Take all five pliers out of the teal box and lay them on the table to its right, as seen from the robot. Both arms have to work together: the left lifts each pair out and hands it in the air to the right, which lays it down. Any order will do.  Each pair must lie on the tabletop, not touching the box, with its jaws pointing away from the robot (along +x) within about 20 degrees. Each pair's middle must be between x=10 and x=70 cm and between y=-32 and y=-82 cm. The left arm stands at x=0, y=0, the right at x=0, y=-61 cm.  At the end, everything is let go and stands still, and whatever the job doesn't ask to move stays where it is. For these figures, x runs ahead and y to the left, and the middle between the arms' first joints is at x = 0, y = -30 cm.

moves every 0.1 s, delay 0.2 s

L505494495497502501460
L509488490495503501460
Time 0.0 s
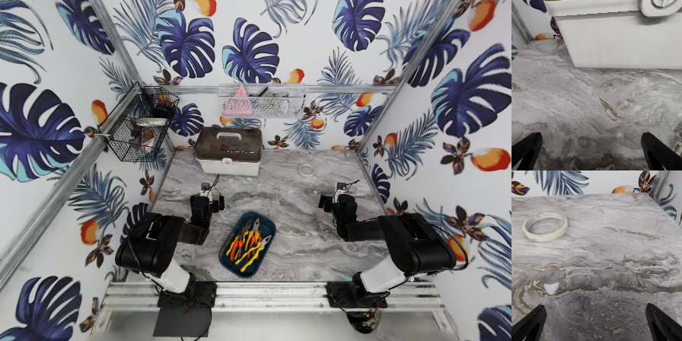C551 R593689365515547587599496485094 L445685366491539592599509506093

L520472478488507502471
L530461468482510504491
L539464457474513506495
L541478447466514508500
L540509433457514511500
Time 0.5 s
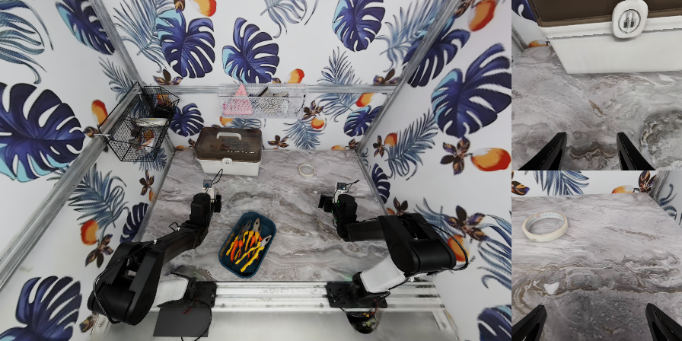C551 R593689365515547587599496485094 L456667361501543590599510494046

L538526424452515514500
L537531419452515516500
L536525419454515515500
L537521421456515514500
L535516423458514513500
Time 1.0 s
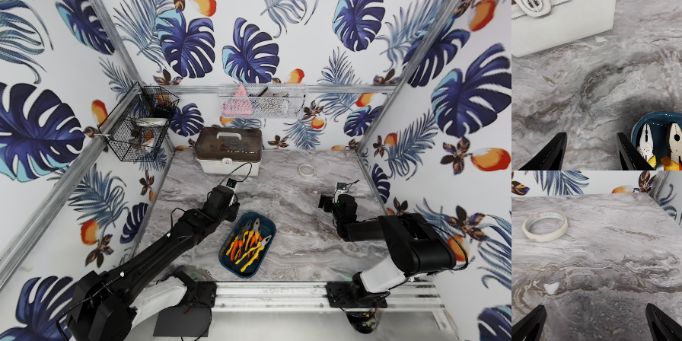C551 R593689365515547587599496485094 L479667338515579559592511462046

L529511432464512512500
L523507440469510510500
L512504455476506508500
L505502467482503507500
L499499479489501505500
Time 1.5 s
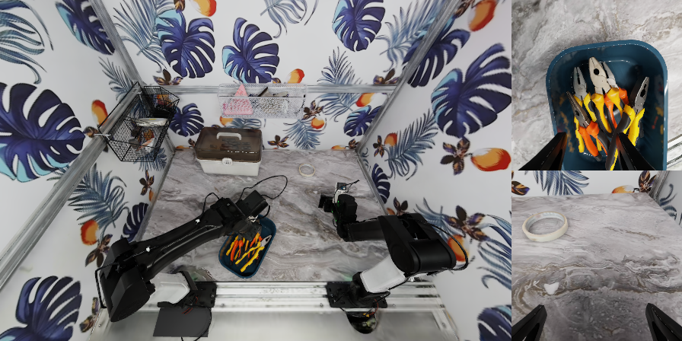C551 R593689365515547587599496485094 L496671315512597520581502441046

L496498487493500504500
L495497492496499503500
L496497495497499503500
L497496496497499502500
L497496496498499502500
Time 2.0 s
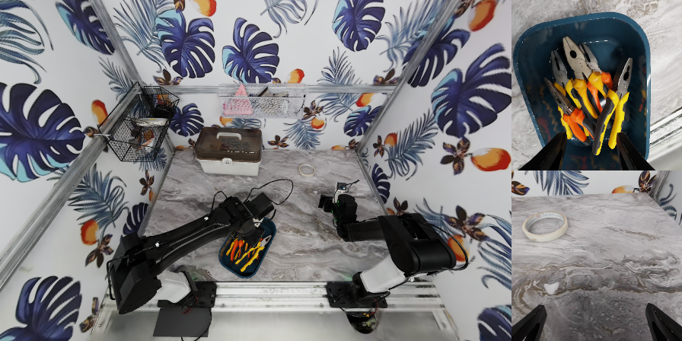C551 R593689365515547587599496485094 L496672312510599512580499440046

L497497497
L497499498
L498500498
hold
hold
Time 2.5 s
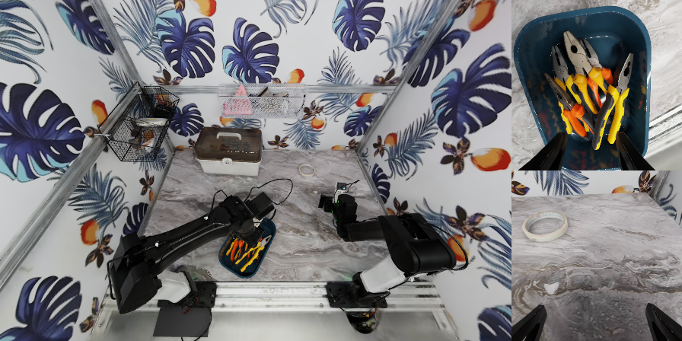C551 R593689365515547587599496485094 L496671311509599510581499441046

hold
hold
L499503497499501504485
L496506494499501508485
L496512486497503517491
L493517481497504524500
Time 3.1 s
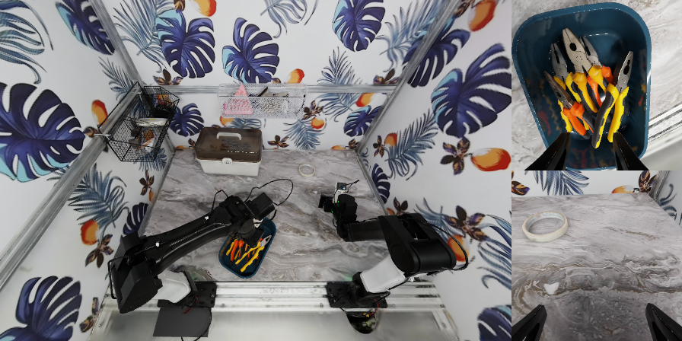C551 R593689365515547587599496485094 L496672309507599509580500440032

L494523480497505526500
L492526481497505525500
L489528489499503517500
L488528497500501510500
L486525501501500505500
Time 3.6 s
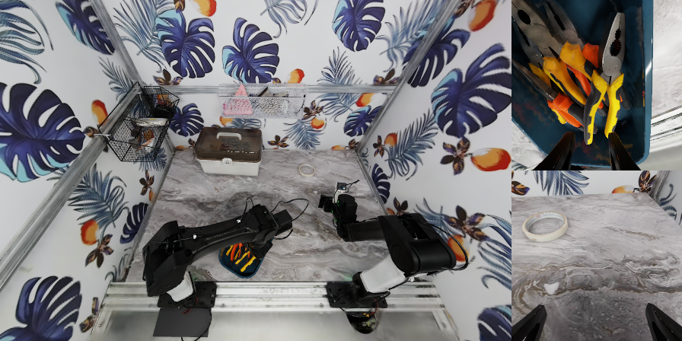C551 R593689365515547587599496485094 L498680302482598504573516433031

L485526502501500504500
L487521503501499504500
L488516503501499504500
L490510504501499503500
L490508503501500503500
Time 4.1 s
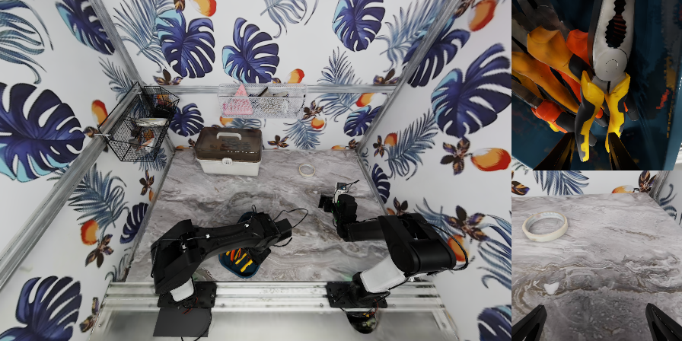C551 R593689365515547587599496485094 L495688300477597503571519432031

L490507502501500503500
L490506502501500503500
L490505502500500504500
L490505501500500503500
L491504501500500503500
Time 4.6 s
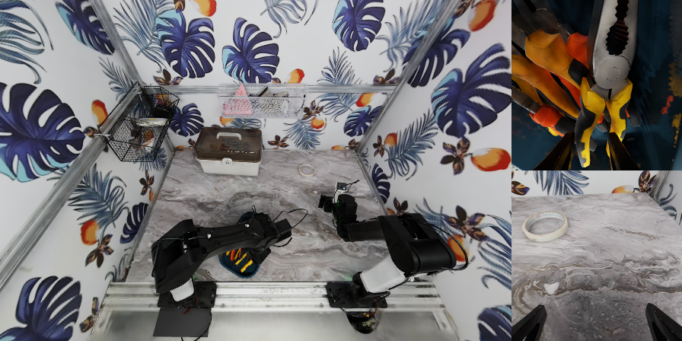C551 R593689365515547587599496485094 L495689300477597504571519432031

L493503501
L497501501
hold
hold
hold
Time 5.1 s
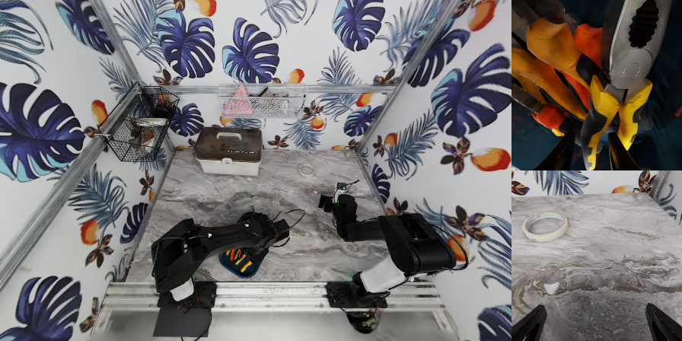C551 R593689365515547587599496485094 L493690301475597504571521432031

hold
R500500500500500500483 L500500500500500500469
R500500500500500500483 L500500500500500500469
R500500500500500500491 L501500500500499500483
L500500501501499500483
L500499501501499500483
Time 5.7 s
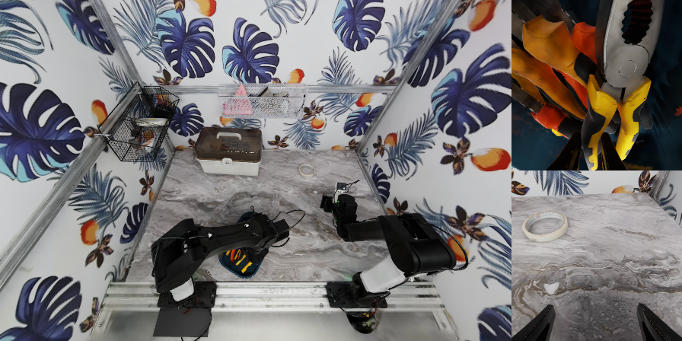C551 R593689365515547587599496485077 L493691301475597504570521432017

hold
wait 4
R493498494500498499500 L503499498495501495490
R487496488500495497500 L506499496490502490490
R469489473500489495500 L506495494481503480490
R456480462502484492500 L507491494475503472490
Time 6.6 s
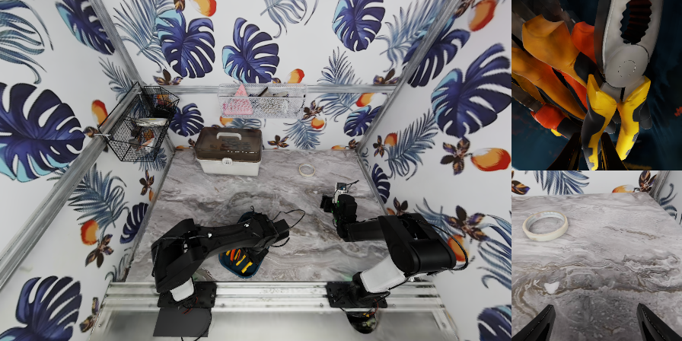C551 R593690364515547587599496485077 L493691300476597502571519432017

R447473455503481490500 L505480496477498471490
R447475452503481488500 L505469498482493473490
R449478451502482487500 L509457501490486477490
R452482449501483486500 L513449501495481479490
R453482450501483485500 L519454506498472478490
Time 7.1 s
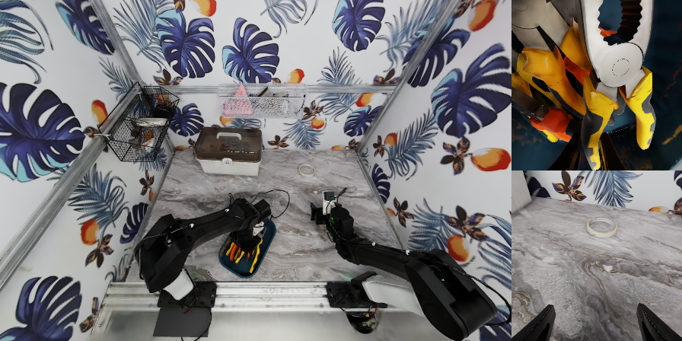C551 R570679349493541591599490512077 L491688303500598481579488440016

R454483451502483485500 L523461513500464476490
R451483452503481484500 L523472517501459475490
R446477455506479486500 L524480518502456474490
R444477456508475487500 L523483519502455474490
R444480456509473487500 L525481523503454473490
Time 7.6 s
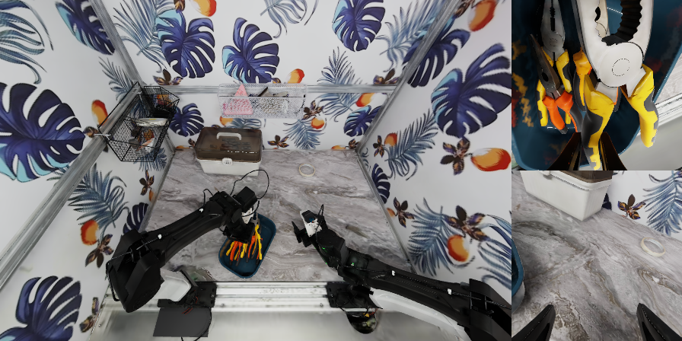C551 R544670327466539586586476545077 L491678308524596488594473477016

R452486463509475488500 L527478529506453471490
R457489468508478489500 L527476532507453471490
R469489479507484493500 L525475533508454472490
R476487485505488497500 L524473534509456473490
R485487493503494500500 L523473531510463476490
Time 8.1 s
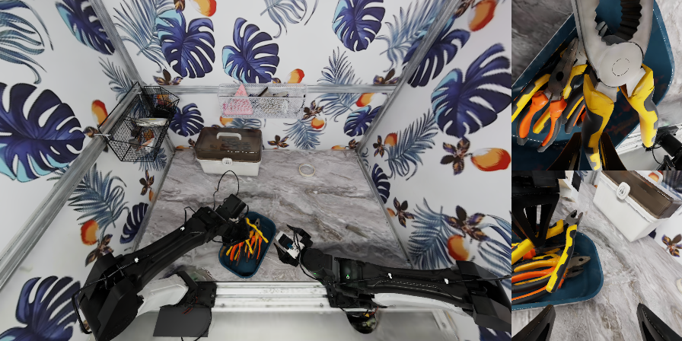C551 R524667309443540572559460570077 L492679312541591511584458534016

R489486497502497502500 L523473527511469478490
R492487499502498503500 L522473522511480482490
R493489499502499503500 L520474518511488485490
R494489499501499503500 L519473516510495487490
R494489499501499503500 L518474514510499488490
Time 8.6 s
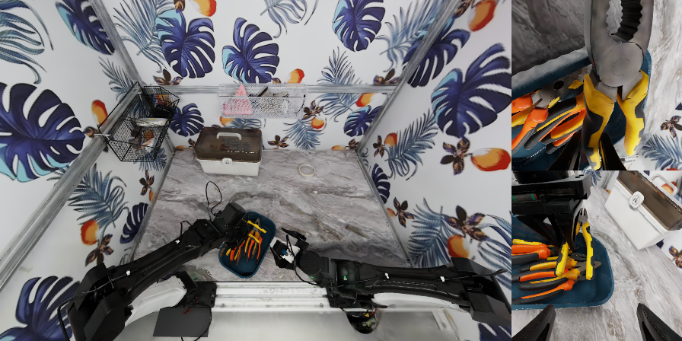C551 R520666307440541569553456573077 L493680317542585532556448564016

R495489500501499503500 L518474512510501489490
R496491500501499503500 L518475511510503490490
R498495500 L517475510510504490490
R499497500 L516477509509504491490
R499497500 L513482507507504493490
